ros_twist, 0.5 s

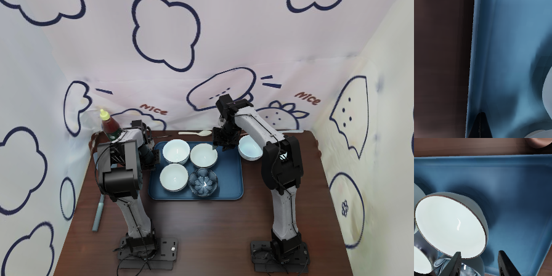R 369 -13 104, -3 26 -96, 1 -96 -26, 40. L 313 254 16, 1 -18 -98, 14 -97 18, 0. Camera -156 43 925, 57 -1 -82, 2 -100 2

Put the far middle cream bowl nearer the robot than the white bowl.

right_twist: {linear: {x: 0.000, y: 0.000, z: 0.000}, angular: {x: 0.00, y: 0.00, z: 0.00}}
right_gripper: {position: 0.040}
left_twist: {linear: {x: 0.000, y: 0.000, z: 0.000}, angular: {x: 0.00, y: 0.00, z: 0.00}}
left_gripper: {position: 0.000}
